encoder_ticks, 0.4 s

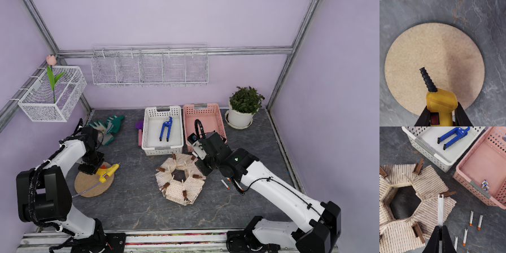R joints 42 69 64 -47 7 -5, 254 -102 206, 53 33 -78, 66 -74 13, 6. L joints 8 92 63 -56 -13 -65, 287 381 72, 6 23 -97, 96 -29 -1, 29. Camera -136 -53 874, 64 -1 -77, -2 -100 0
2531,2832,2779,1512,2127,1990,6,2138,3090,2767,1414,1898,1312,29

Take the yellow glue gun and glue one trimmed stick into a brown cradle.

2531,2832,2779,1512,2127,1990,0,2051,3066,2841,1387,1932,1396,0
